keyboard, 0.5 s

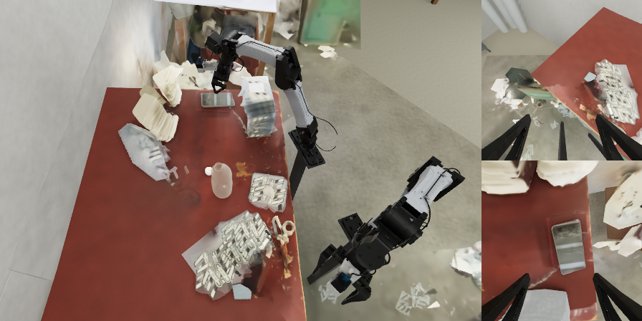R -106 916 968, -32 95 4, 12 0 99, 94. L 234 801 108, -53 72 -45, -65 1 76, 94. Camera 1079, 0 85 52, 100 0 0

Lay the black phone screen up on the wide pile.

R> d9 f57 w10 k2 q7 l1
